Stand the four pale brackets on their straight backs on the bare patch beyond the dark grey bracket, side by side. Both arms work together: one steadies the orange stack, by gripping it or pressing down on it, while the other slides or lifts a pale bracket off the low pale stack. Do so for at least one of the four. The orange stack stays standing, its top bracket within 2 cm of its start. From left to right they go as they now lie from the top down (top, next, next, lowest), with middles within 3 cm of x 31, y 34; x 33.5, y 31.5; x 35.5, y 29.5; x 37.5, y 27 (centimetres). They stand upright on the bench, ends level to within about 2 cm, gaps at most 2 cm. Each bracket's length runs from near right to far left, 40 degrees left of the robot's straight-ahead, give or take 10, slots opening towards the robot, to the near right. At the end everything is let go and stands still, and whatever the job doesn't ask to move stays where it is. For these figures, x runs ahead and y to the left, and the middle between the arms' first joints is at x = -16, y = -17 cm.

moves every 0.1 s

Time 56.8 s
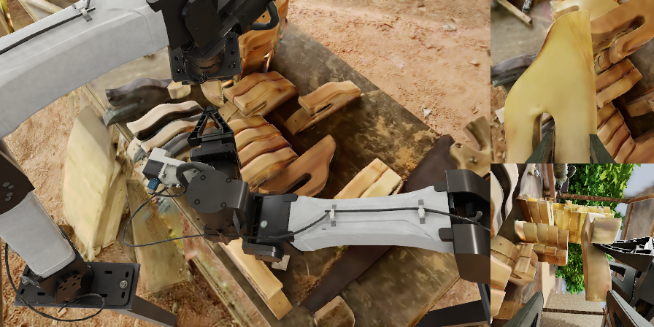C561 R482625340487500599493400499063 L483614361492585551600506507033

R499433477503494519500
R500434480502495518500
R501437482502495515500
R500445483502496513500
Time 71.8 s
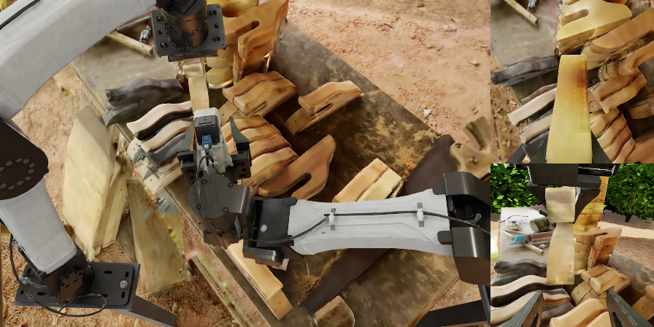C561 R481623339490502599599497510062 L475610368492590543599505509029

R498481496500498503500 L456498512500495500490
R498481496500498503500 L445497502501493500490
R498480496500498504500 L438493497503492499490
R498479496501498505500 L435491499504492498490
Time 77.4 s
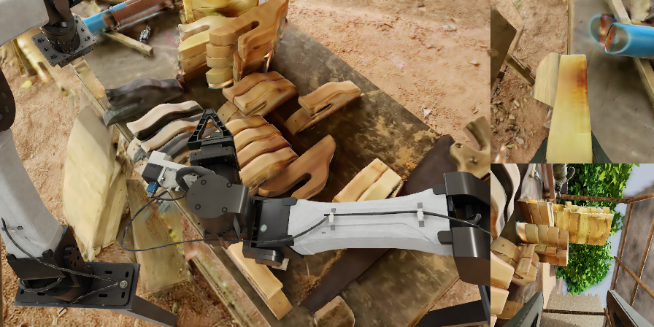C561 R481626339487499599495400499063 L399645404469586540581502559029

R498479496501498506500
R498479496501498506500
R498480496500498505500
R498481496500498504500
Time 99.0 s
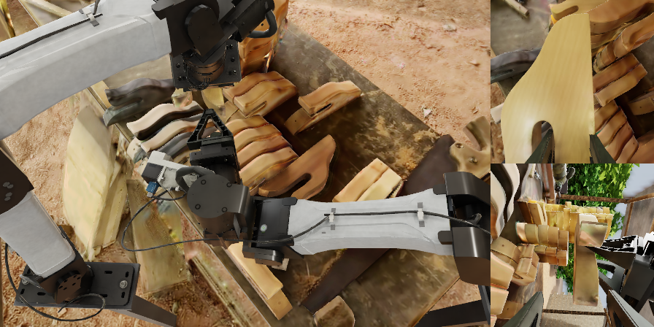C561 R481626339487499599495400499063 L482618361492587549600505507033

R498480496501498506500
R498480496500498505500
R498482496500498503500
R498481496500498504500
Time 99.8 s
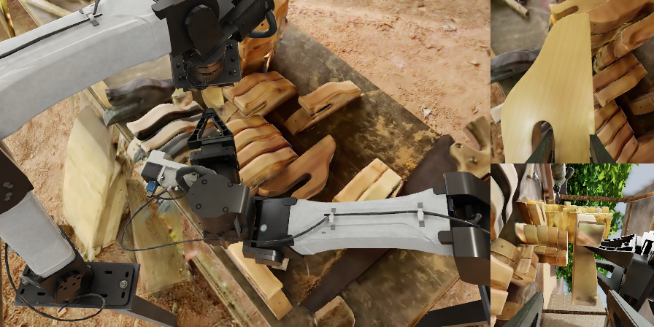C561 R481625339487499599495400499063 L482618361492587549600505507033

R498481496500498504500
R498480496501498505500
R498480496501498505500
R498480496500498505500
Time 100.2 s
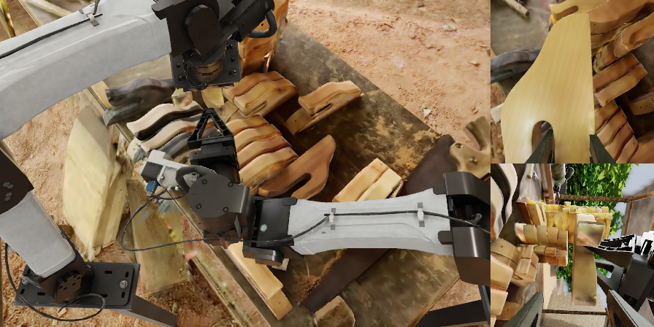C561 R481625339487499599496400498063 L482618361492587549600505507033

R498482496500498504500
R498481496500498505500
R498480496501498506500
R498480496501498505500
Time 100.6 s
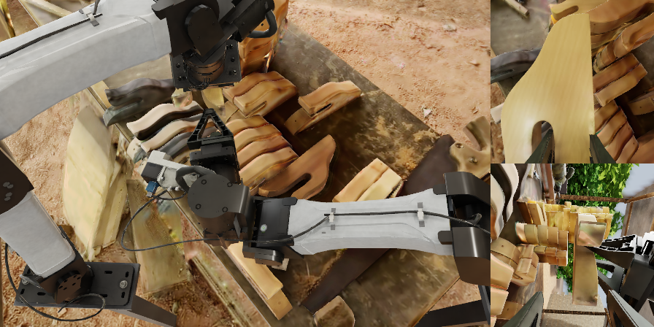C561 R481625339487499599496400498063 L482618361492587549600505507033

R498481496500498504500
R498482496500498503500
R498481496500498504500
R498480496501498506500
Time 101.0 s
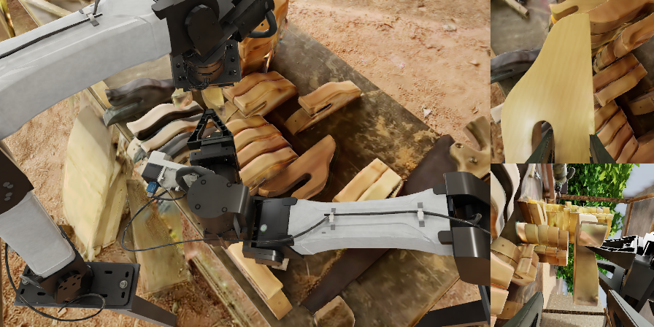C561 R481626339487499599495400499063 L482618361492587549600505507033

R498480496501498506500
R498481496500498505500
R498482496500498503500
R498481496500498504500
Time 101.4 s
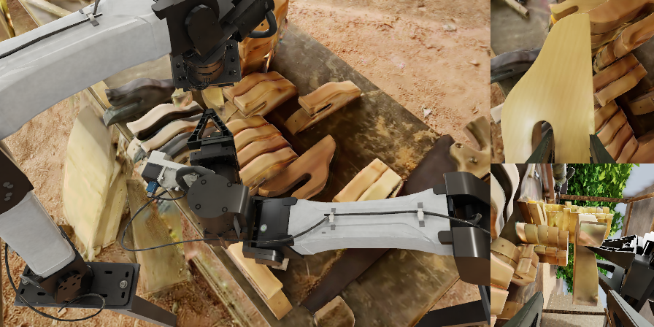C561 R481626339487499599495400499063 L482618361492587549600505507033

R498480496501498505500
R498480496501498505500
R498481496500498505500
R498482496500498504500
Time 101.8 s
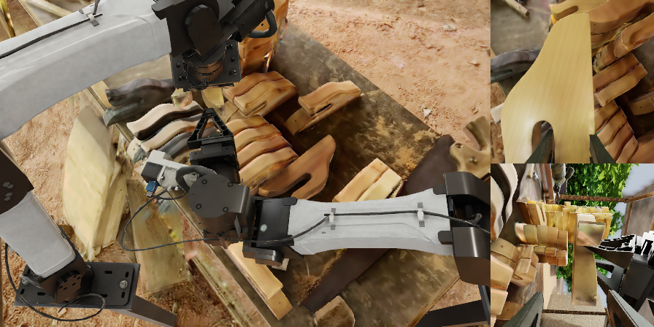C561 R481625339487499599495400498063 L482618361492587549600505507033

R498481496500498504500
R498480496500498505500
R498480496500498505500
R498479496501498506500
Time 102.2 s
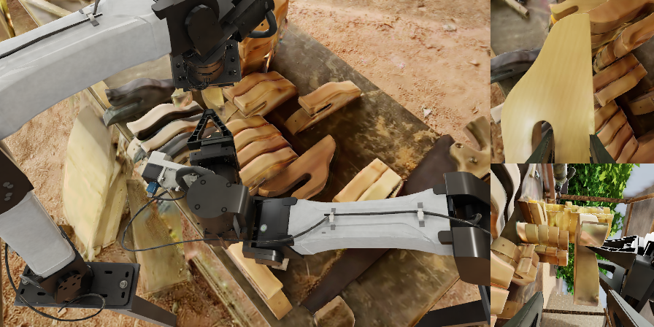C561 R481626339487499599495400499063 L482618361492587549600505507033

R498479496501498506500
R498480496501498505500
R498482496500498504500
R498482496500498504500
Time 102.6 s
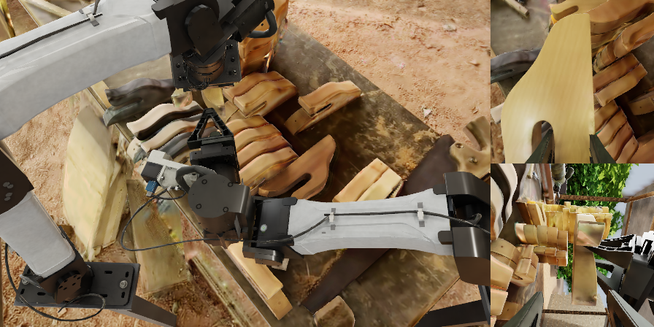C561 R481625339487499599496400498063 L482618361492587549600505507033

R498481496500498504500 L500501495
R498480496500498505500 L500503490
R498480496501498505487 L499505481
R498480496501498505487 L498507473
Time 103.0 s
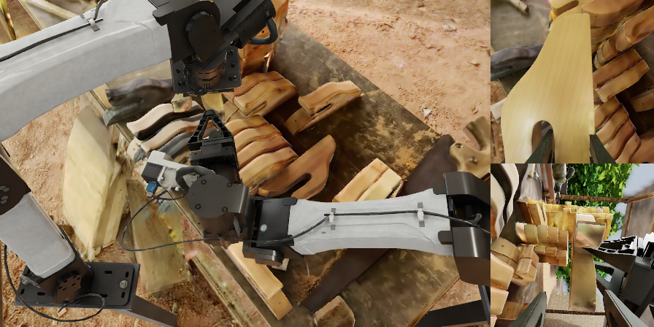C561 R481625339487499599496400498053 L483620358492588548600506506033

R498480496500498505494 L498505474
R498482496500498504500 L498503479
R498481496500498505500 L497502488
R498480496501498505500 L497502494
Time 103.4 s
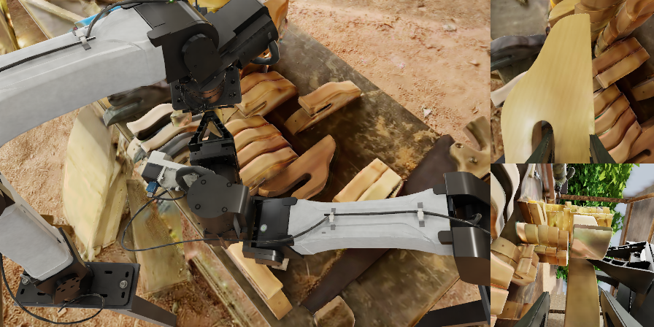C561 R481626339487499599495400499050 L483620352493588548600505506033

R498480496501498505460 L497501497
R498480496500498505460 L498501497
R498482496500498503471 L498501497
R499482496500498503471 L498501497
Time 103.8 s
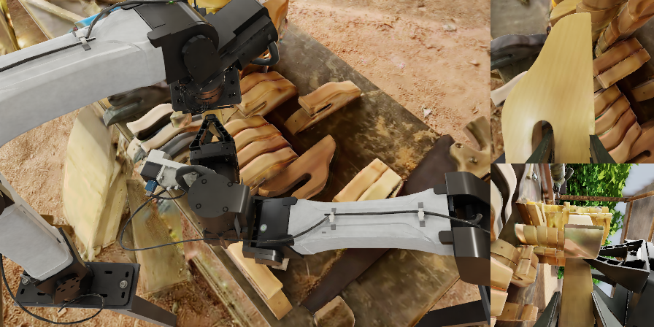C561 R481625339487499599497400499029 L483621352493587548600505506033

R499482496500498503471 L498501497
R499482496500498503490 L498501497501500500516
R499482496500498503490 L498500497502500500516
R499482496501498503490 L499500498501500500514
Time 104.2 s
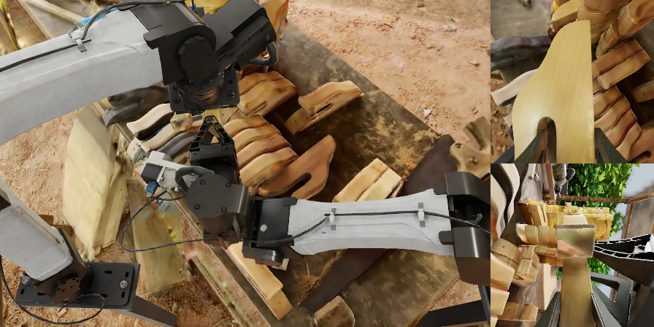C561 R481625338486499599496400499028 L482620352493587549600505507047

R499480497501499504473 L500503498
R499481497501499504473 L501506498
R499482497501499504473 L501506498
R499482497500499504490 L501495498
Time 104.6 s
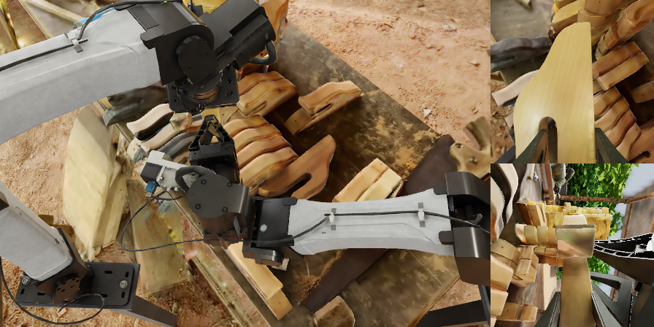C561 R481625338486499599496400499028 L482619352492586550600505507047

R499482497500499504490 L501484498
R499482497501499505490 L504467501500501498500
R499480497501499506490 L508458505502501495500
R499481497500499512490 L509467509502501492527
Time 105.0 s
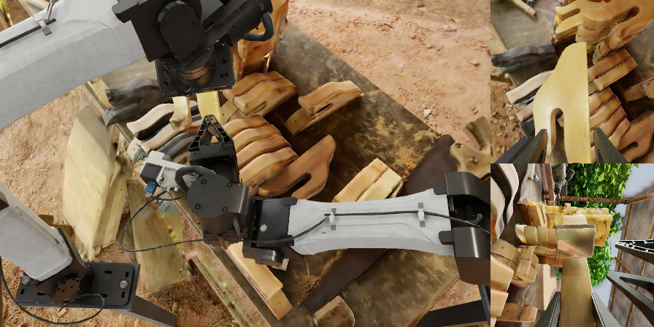C561 R481625338486499599496400499028 L481606351495585552600501507054

R499482496499499517490 L510480512501501491527
R500482497496499537490 L509492511499502492513
R499482497494499556490 L509493511499502491500
R500482497492499570490 L508497506499503493500
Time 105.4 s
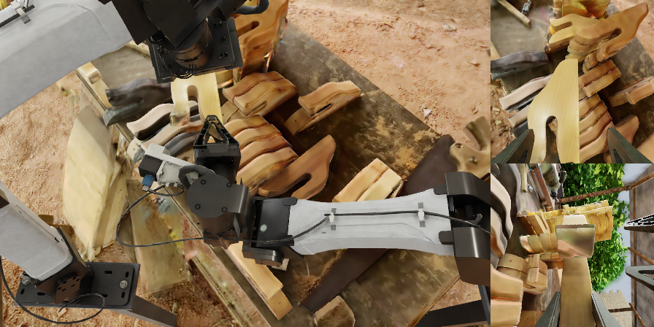C561 R480625338487499599526403503028 L482602355502584554599493508074

R500482497491499578490 L507498503498503496500
R500482497491499582490 L505499500498503497500
R500482497490499584490 L504499500498503498500
R500483497491499578490 L503504501497502500500
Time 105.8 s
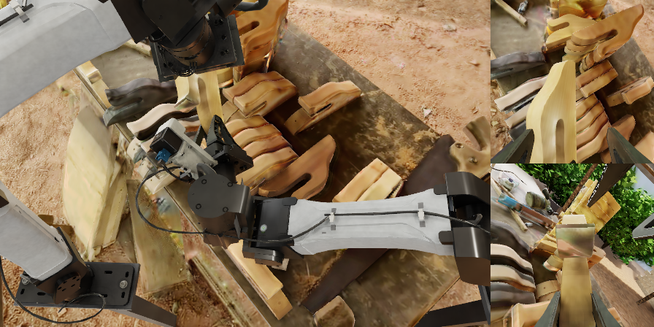C561 R480623338488500599584446510028 L483602355503584554599492507074

R500483497491499572490 L502509503495502502500
R500483497494499552490 L499519505492502506500
R500483497496499535490 L498529508489502510500
R500482497498499521490 L500532509488502510500
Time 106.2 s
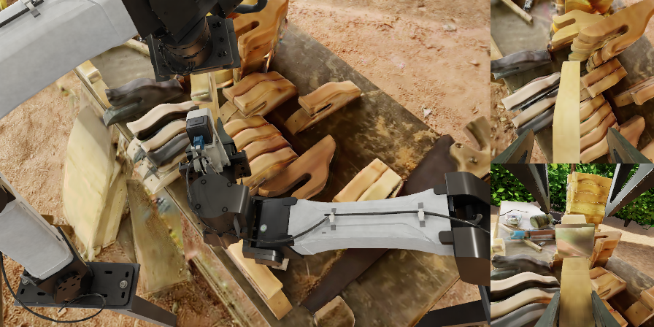C561 R480623338488502599599490512028 L481605356497586550600498508074

R500482497499499513490 L502529507489503508500
R500482497500499509490 L504518505492503504500
R500481497500499507490 L505510503495503501500
R500481497501499506490 L505508502496502500500
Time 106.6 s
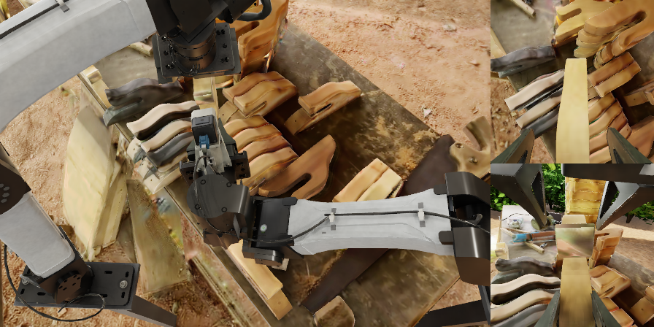C561 R480623338488502599599495512028 L480609357493588546600504507074

R500481497501499505490 L505509502496502500500
R500482497500499504490 L505509502496502500500
R500483497500499503490 L505509502496502500500
R500482497500499504490 L505509502496502500500
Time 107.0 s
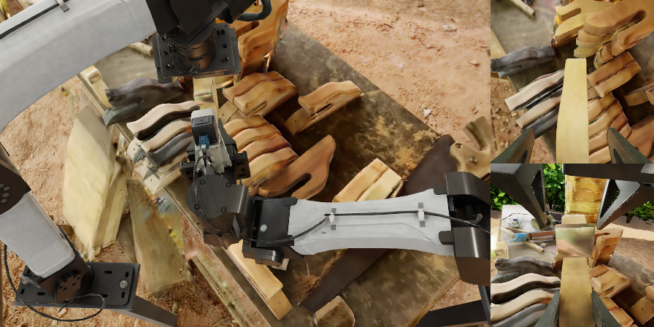C561 R480623338488502599599494512028 L481609357493589546600504507074

R500480497501499506490 L505509502496501500500
R500480497501499506490 L505508502496501500500
R500481497501499505490 L504506501
R500482497500499504490 L503502501
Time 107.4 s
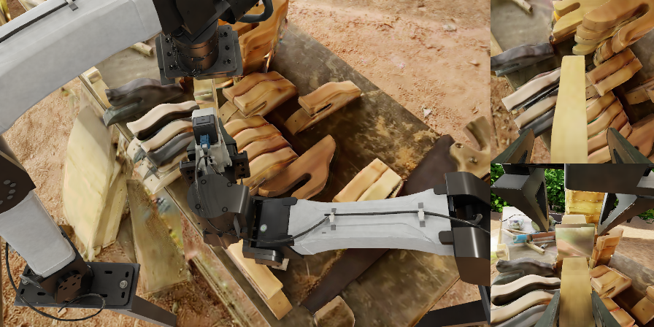C561 R480623338488502599599496512028 L481611358494590544600504506074

R500482497500499504490 L502502501
R499482497501499504490 L501502501
R499480497501499505490 L501503501
R499481497501499505490 L501503500
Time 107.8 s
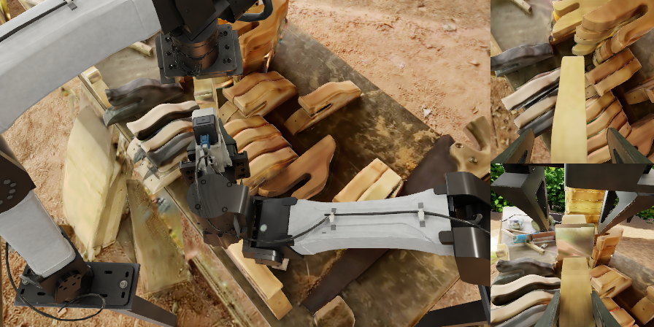C561 R480623338488502599599496512028 L481611358494590544600504506074

R499482497501499504490 L501502500
R500482497501499504490 L501502500
R500482497500499503490 L501503500
R500483497500499503490 L501503500
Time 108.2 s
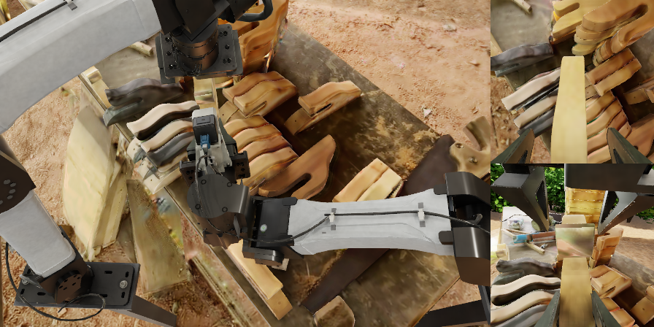C561 R480623338488502599599495512028 L481611358494590544600504506074

R500482497501499504490 L501503500
R499480497501499505490 L501503500
R499481497501499504490 L501503500
R500482497500499504490 L501502500
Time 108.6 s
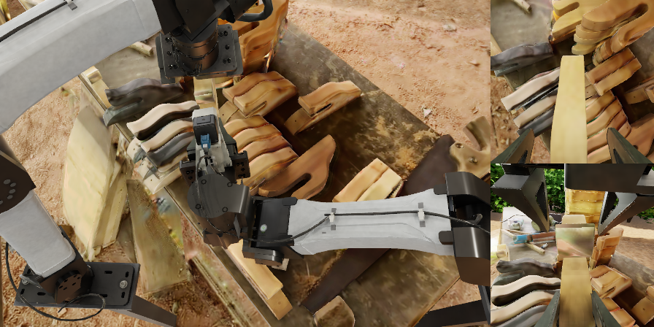C561 R480623338488502599599496512028 L481611358494590543600504506074

R500483497500499503490 L501502501
R499482497501499504490
R499480497501499505490
R499481497501499505490
